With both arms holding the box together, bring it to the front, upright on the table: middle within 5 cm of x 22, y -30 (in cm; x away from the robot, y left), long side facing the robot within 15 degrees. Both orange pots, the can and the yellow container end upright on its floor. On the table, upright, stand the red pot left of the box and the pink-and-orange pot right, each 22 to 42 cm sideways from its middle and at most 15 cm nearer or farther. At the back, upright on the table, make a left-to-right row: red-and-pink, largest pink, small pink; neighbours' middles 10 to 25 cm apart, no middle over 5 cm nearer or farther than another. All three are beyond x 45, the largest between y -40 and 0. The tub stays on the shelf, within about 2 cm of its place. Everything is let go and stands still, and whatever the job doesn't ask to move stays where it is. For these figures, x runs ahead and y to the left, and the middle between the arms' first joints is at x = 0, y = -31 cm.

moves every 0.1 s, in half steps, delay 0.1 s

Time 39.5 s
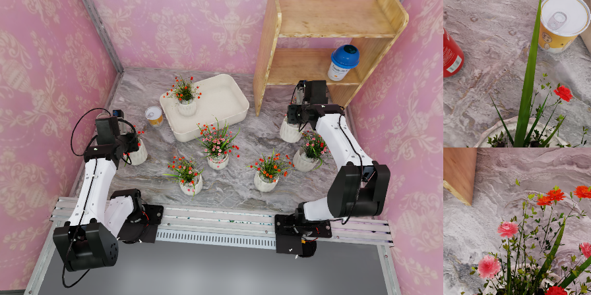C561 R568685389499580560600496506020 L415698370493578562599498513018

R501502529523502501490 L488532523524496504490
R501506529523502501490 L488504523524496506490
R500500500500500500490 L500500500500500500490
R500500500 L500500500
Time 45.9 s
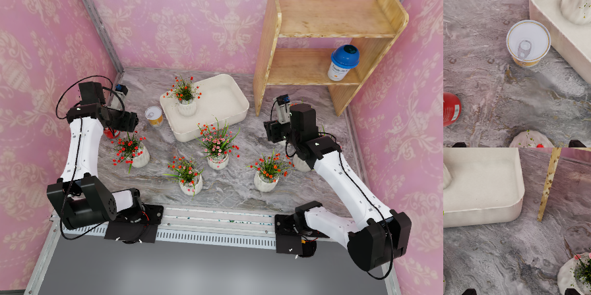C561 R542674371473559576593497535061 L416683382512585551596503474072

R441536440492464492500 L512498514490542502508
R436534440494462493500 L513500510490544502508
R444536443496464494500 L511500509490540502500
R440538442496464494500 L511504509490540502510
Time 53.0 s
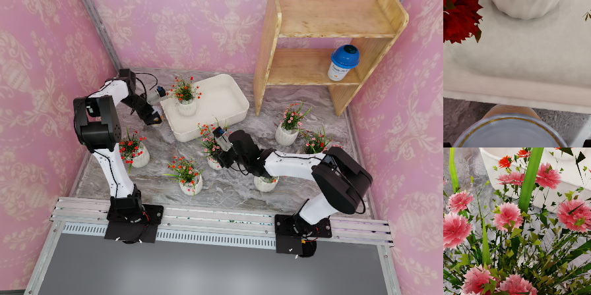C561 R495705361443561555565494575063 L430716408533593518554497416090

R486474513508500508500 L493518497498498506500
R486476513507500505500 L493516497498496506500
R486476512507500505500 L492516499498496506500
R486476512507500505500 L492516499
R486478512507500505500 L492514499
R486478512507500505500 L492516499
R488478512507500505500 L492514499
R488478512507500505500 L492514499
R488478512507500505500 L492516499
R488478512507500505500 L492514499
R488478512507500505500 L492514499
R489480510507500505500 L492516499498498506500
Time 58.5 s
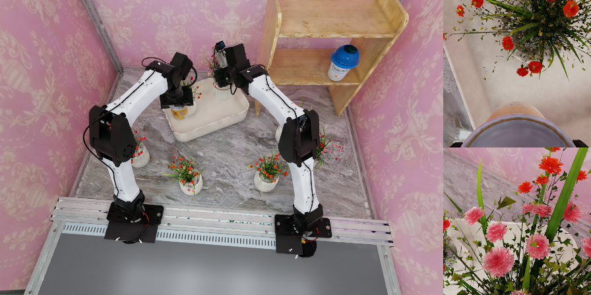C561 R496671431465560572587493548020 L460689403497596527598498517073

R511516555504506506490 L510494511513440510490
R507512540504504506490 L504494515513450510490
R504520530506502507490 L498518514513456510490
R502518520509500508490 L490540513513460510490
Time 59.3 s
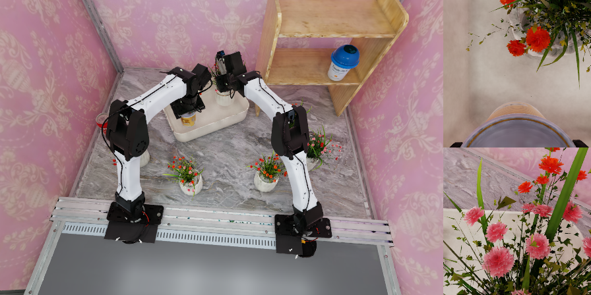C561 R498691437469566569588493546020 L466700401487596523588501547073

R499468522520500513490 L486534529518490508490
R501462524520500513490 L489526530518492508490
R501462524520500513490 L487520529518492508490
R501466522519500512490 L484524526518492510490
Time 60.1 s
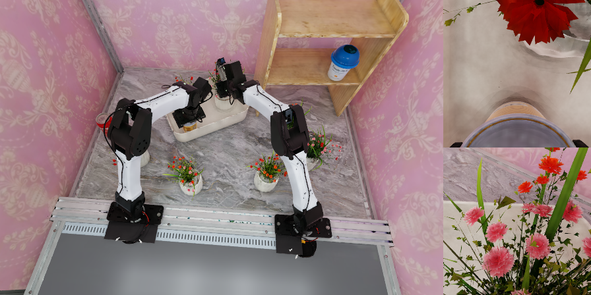C561 R498698438469563571589493546020 L466714401487596524587500549073

R501474518513500510490 L484510522513494510490
R501476518513500510490 L481512518512494512490
R502478516511500509490 L481510518512494512490
R502474516511500509490 L480506517512494512490
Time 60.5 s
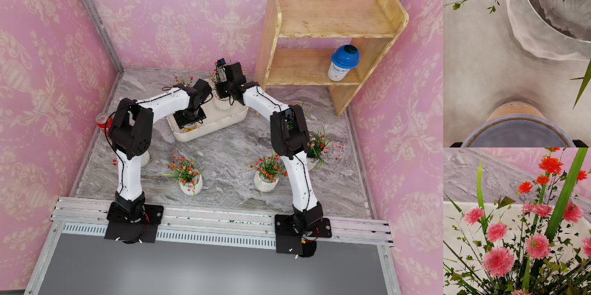C561 R498699438468562572589493546020 L466715402487596525587499549073

R502470516511500509490 L481506514510494513490
R502472516511500509490 L480506511508494512490
R504472517509500508490 L480506511508494512490
R502472516509500508490 L480506511508494512490
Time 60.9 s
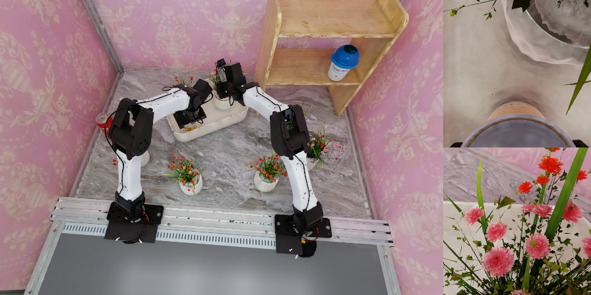C561 R498699439468562572589493546020 L466715403487596526587498549073

R502472516509500508490 L480506511508494512490
R504472517509500508490 L480506511508494512490
R502472516509500508490 L480506511508494512490
R502472516509500508490 L481504509506494511490
R502472516509500508490 L482504506505496509490
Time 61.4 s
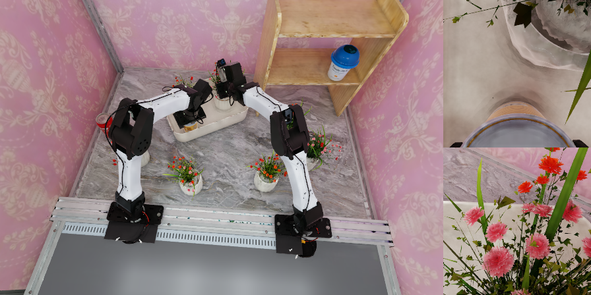C561 R498699439468562572589493546020 L465716404485595528587498550073

R502472516509500508490 L487504501501496507490
R504472517509502508490 L490504498
R503472514510502507490 L490504498
R502478512508500506490 L490504498
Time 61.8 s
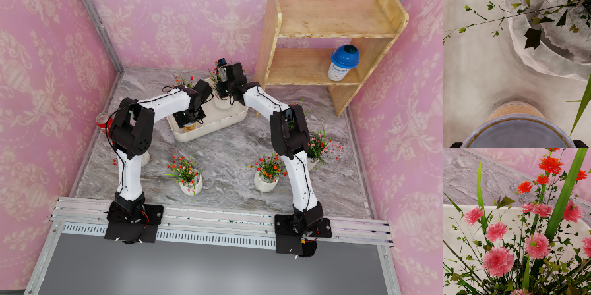C561 R498698439467561572589494546020 L465716405484594530586499551073

R499480506507500505490 L490504498
R498482504505500504490 L490504498
R500484504 L491504496
R500486504 L493504497
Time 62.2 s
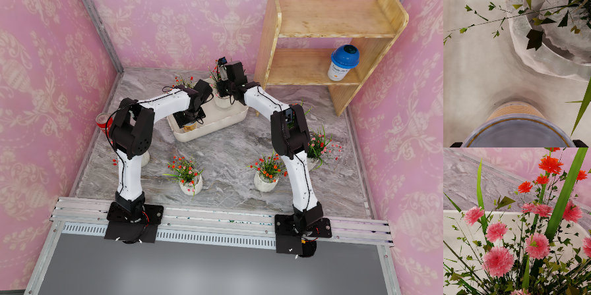C561 R498697440467559573589494545020 L464716405483594530586499551073

R500484504 L494502498
R500484504 L494502498
R500484504 L494502498
R500484504 L494502498
R500484504 L494502498
R500484504 L494502498
R500486504 L494502498
R499486502 L496502498
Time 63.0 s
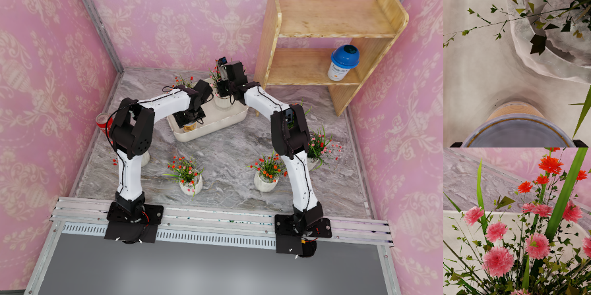C561 R498697440467559573589494545020 L464716405483594530586499552073

R499488502 L497502497
R498490499 L497502497
R498490499 L499502497
R498490499 L499502497
R500504500 L500502496
R498518499 L500502496
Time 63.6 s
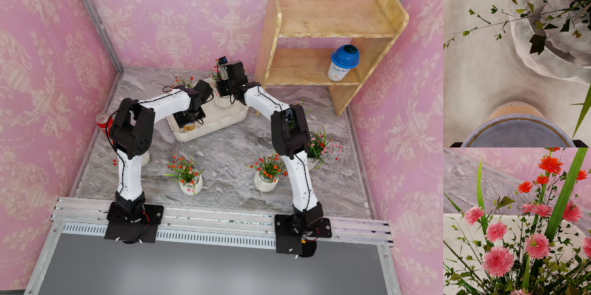C561 R498697441466558574589494545020 L464716405482594531586500551073

R498518499 L500502496
R500514500 L497502497
R497506501502500501539 L497502497497500501515
R497504501502500501539 L497502497497500501515
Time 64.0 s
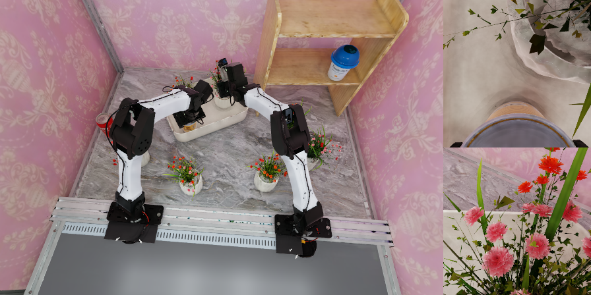C561 R498698441466558574589494545024 L464716405482594531586500551073

R501508498500500500529 L500502496497502501514
R504522491493500495500 L503496499
R506528487492500494500 L505490504
R506532485490500493500 L505490504
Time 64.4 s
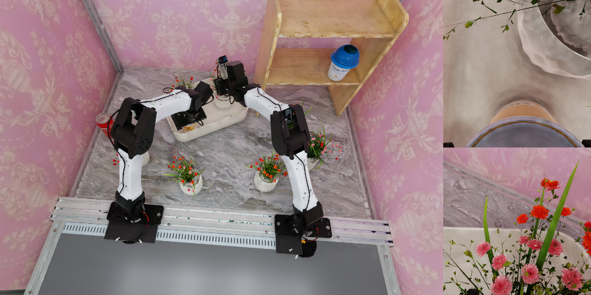C561 R497695443464552577589495545057 L463717404480594528586503552086

R506534485488500493500 L505490504
R522500453488500493500 L516444489
R536466422486500492500 L523400477
R545436389486498492500 L523360462507504494500
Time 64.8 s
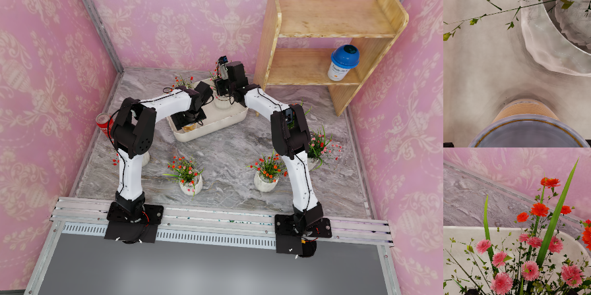C561 R498695441465554577589495545057 L463717403479594526586505551086

R546400378492498494500 L524332449510510491500
R531428407492498494500 L511366455510508491500
R533478414486498492500 L498386454509510493500
R537532414477498488500 L492412449507516494500
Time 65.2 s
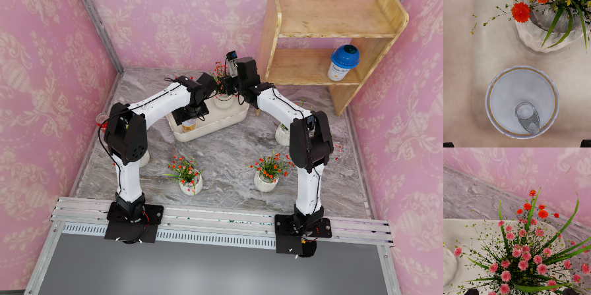C561 R505675428464549579589495545057 L467699397481594530588502548086

R546564398470498483500 L492414438507522494500
R536546415475498487500 L494424447507520494500
R534522415481498489500 L497436446509524493500
R537518409482498490500 L496454444509528493500
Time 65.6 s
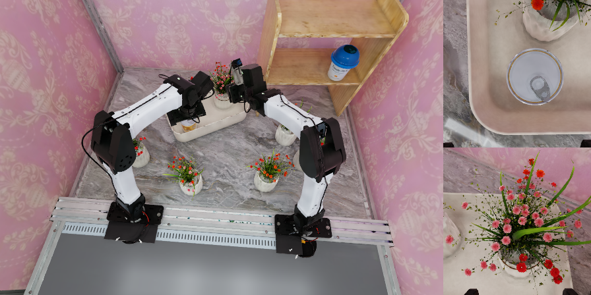C561 R510678417465555576589495545057 L465689390484593533591501541086

R541532394479498489500 L495462435509534495500
R534534410479498489500 L502458455510528491500
R534536410479498489500 L508458462514530488495
R535540404477496488500 L508470460514532488495
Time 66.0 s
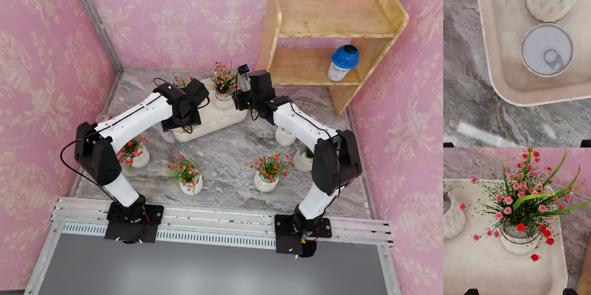C561 R515676407466557575589495545057 L463686380486593535596503529086

R541546389475496487500 L507478449511536490500
R532540405477496488500 L510474461512530488500
R530538404477496488500 L513472464513530484500
R532544400477496488500 L515478461513532484500
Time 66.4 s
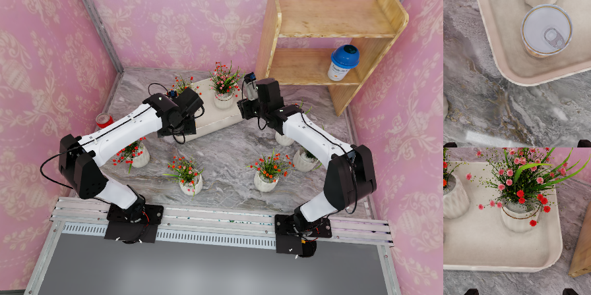C561 R521675396466559573589495545057 L461686372490592539599504516082

R540552387473496486500 L512482451511536485500
R533548403475496487500 L517476461511532485500
R534544406475496487505 L518476464509532484495
R536548400473496486505 L518480462509534484495
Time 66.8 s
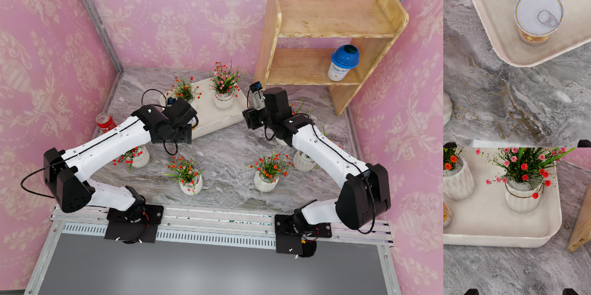C561 R525675385466561572588495546058 L460685365496591542600503502081

R543556386472496484500 L516484452509538484500
R536550400474496484500 L517482460509532484500
R538550401474496484500 L518480462509532484500
R541556400472496484500 L519482460507534483500
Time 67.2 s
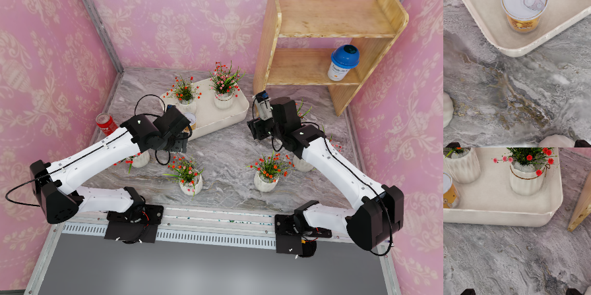C561 R529674373466563570588495548061 L459685359503590544599503488078

R546560387470496483500 L516486452507538483500
R540556402472496484500 L517484461507532483500
R541554400470496483500 L517482461507534483495
R544560397468496482500 L517486460506536485495
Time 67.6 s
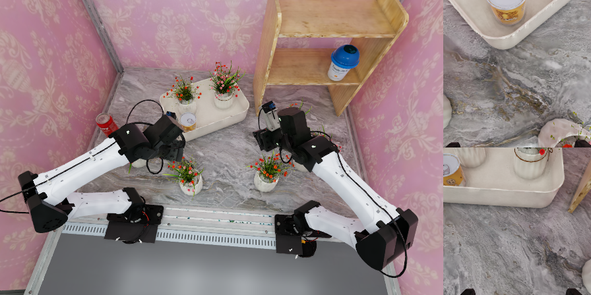C561 R534674362465565567587495549061 L459685352511588546597501475077

R550564384468494482500 L516488452506540487500
R545560400470496483500 L516486459504534486500
R545558400471494481500 L516486459504534486500
R544562397469494480500 L514490456503534488500
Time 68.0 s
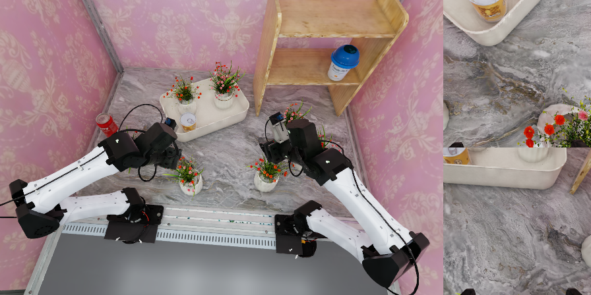C561 R539673350465567565586496551061 L459684347518587546592501461074

R552562385467492479500 L512492451504538486500
R547560400469494480500 L511488459504532486500
R551558402470494478505 L511488459504534486500
R550560399468492478505 L514488458503536488500
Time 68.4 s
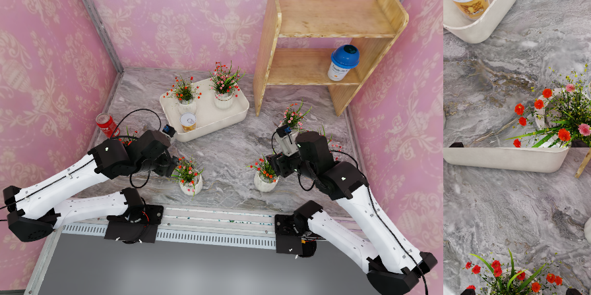C561 R543674339463569562584497554062 L458684341526586545586501449074

R553558397471492477500 L514492456501538487500
R553552403473494477500 L513492460501534487500
R545548430475498478500 L513490455502538486494
R539542454478502480500 L512490451502542486494
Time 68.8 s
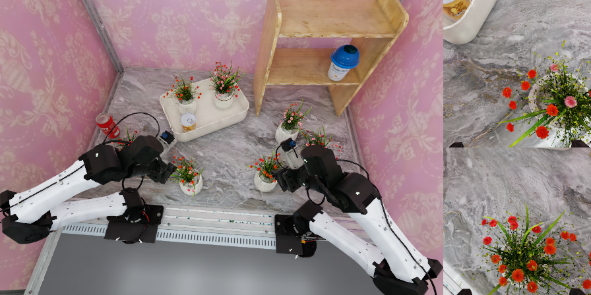C561 R546676327461573556580498559066 L458684336532585542578501438072

R534536471482504481500 L512488451502542486500
R530530476486504483500 L515488461502534486500
R528526480487502484500 L515488465501530487500
R527526479489502484500 L514490467501528487500
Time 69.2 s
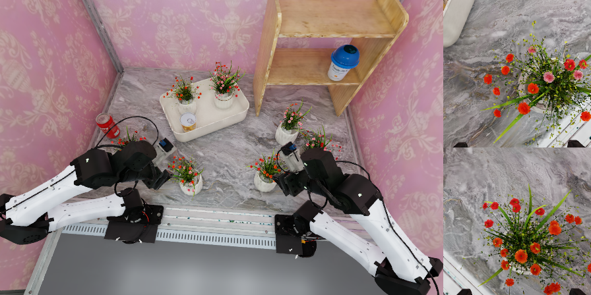C561 R548678325463576553581498559066 L457684331538584538569502427068

R524524480489502484500 L514488467502528486500
R524524480488500486500 L514486467501528483500
R524524480488500486500 L513486469501528483500
R524524480488500486500 L515486470500528485500
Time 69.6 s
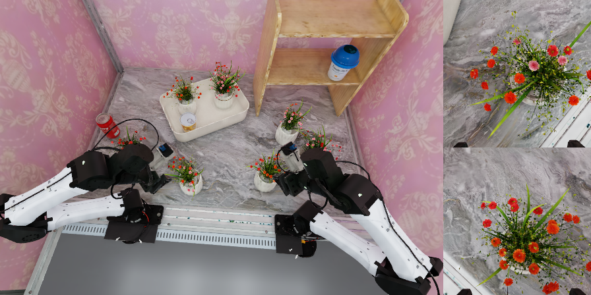C561 R548678325464576554582498558066 L457685327541584534561502421068

R519524476488498486500 L516486474500522485500
R519524476488496486500 L517486481500518485500
R519524476488496486500 L515484485500512485500
R521524476488498486500 L517484486500512485500
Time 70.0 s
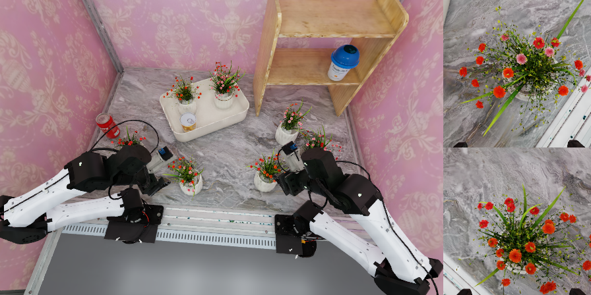C561 R549678325464576554582498557066 L457685325543584532556502417068

R521524476488498486500 L516484487501510483500
R521524476488498486500 L516482489501508483500
R521524476488498486500 L516482489501508483500
R521524476488498486500 L516482489501508483500
R521524476488498486500 L516482489501508483500
R521524476488498486500 L516482489501508483500
R521524476488498486500 L516482489501508483500
R520522478490498487500 L516482489501508483500
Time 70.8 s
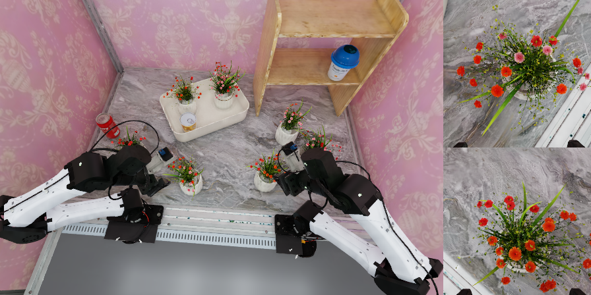C561 R549679325465577553582497558066 L457685325543585531555502417068

R516518483491498490500 L515482491501508483500
R512512488495500491500 L517484492500506485500
R509510493496500494500 L517486492499506487500
R509508495496500494500 L516486494499506487500
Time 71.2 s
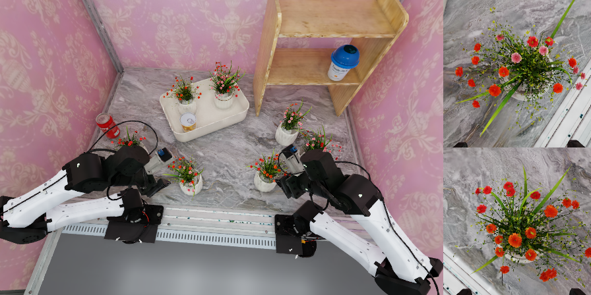C561 R550680323467579551581497558066 L457684324545584531555502416068

R511508496495502496500 L515486496499506487500
R507508494495500496500 L516486494499506487500
R505508493495498496500 L516486494501506487500
R503508493 L515486496501506487500
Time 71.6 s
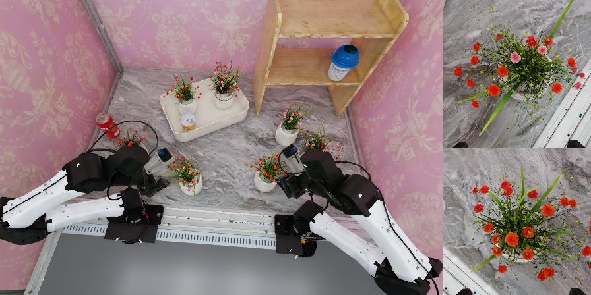C561 R551680323468579551582496558066 L457685324545584530554501416068

R503508493 L515486496501504487500
R503508493 L515486496501504487500
R505508493 L515486496501504487500
R505508493 L514486497501504487500
R503508493 L514486497501502487500
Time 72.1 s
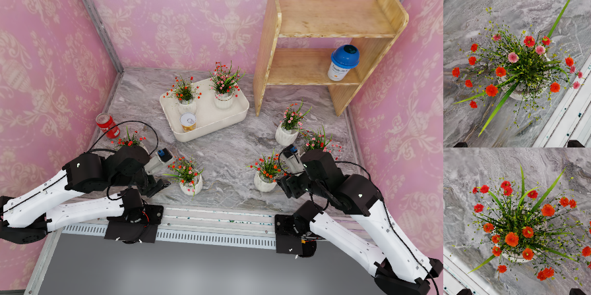C561 R551680323468579551581496558066 L457685324546584530553501416068

R503508493 L514486497501502487500
R503508493 L514486497501502487500
R503508493 L513486499501502487500
R503508493 L513486501501502487500
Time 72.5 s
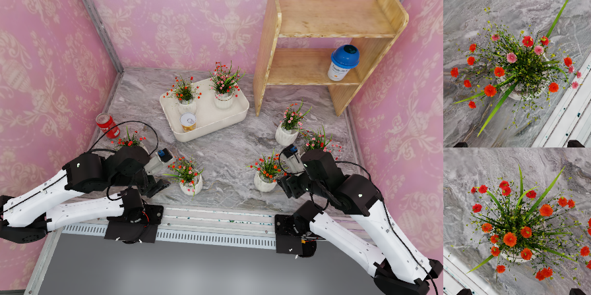C561 R551680323468579552581495558066 L457685323546584530553501415068

R492530508502500501500 L533508510504504485500
R483550525507500505500 L554528517507506479500
R477564534510502507500 L564534519508508477500
R470566544513500510500 L576526526511508470500
R465556550518500514500 L583514529513508464500
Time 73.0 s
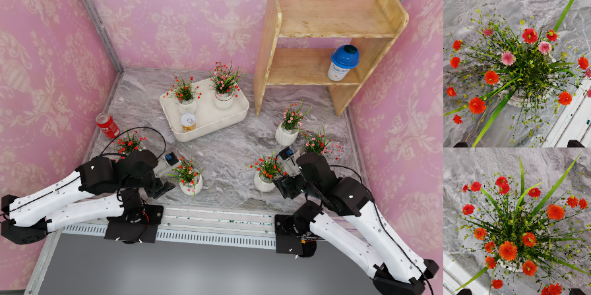C561 R549688326467578553582495558066 L460694325545584530553502415068

R465550552520500515500 L583512529513508464500
R472530540515498511500 L569494521512508468500
R474520535515498511500 L565486521511508470500
R478518532513498510500 L559484519510508472500
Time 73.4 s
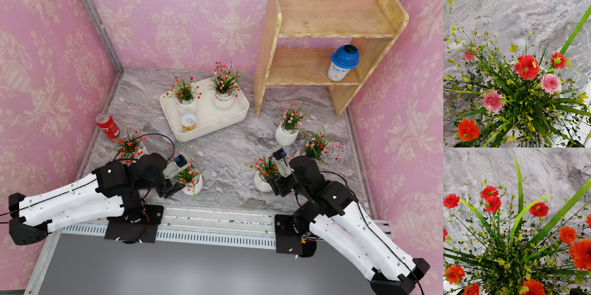C561 R546696332464573559583495556066 L468701329551580532552501415068

R480528526509498508500 L554492517508508475500
R484528522508498506500 L548492514508508477500
R485522520508498506500 L546486513508506477500
R487520516507498505500 L543482512508506477500
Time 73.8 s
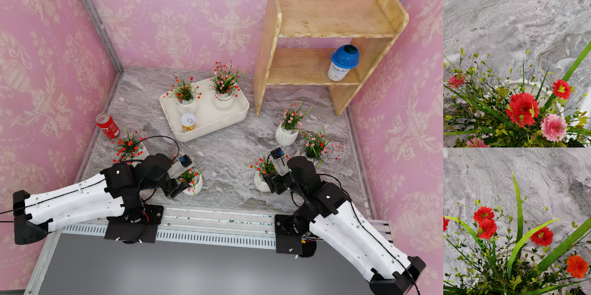C561 R544699336462569562583495556066 L472704331553578533551501414068

R489520515505498504500 L539482510508506477500
R490522513 L538482508507506479500
R491524511504498502500 L536484507506506481500
R492524508 L534482506506506481500
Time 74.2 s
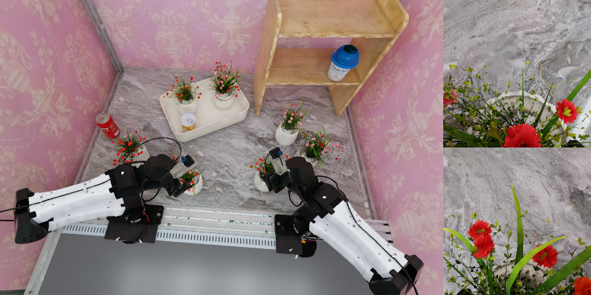C561 R542700338460565565583496555066 L475706332556575534551501414068

R496520505 L531480504505506483500
R498516504 L527476503505506483500
R499516502 L523474501504506485500
R498520499 L522474499503506484500
